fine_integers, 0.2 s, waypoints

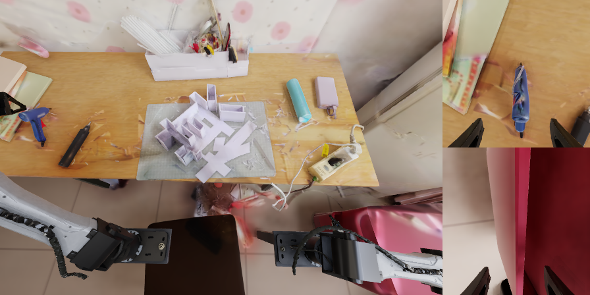R -30 -566 328, 2 -41 -91, 6 -91 41, 60. L 365 654 853, 48 11 -87, 21 -98 -1, 73. Camera 56 -1 1291, 40 1 -92, 2 -100 -1
-2968,-56570,32769,27184,874,108,5970,36517,65413,85341,-29605,-3129,-7741,7274

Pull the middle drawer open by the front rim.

-2968,-56513,32502,27205,885,131,6017,36515,65412,85339,-29603,-3134,-7758,7228
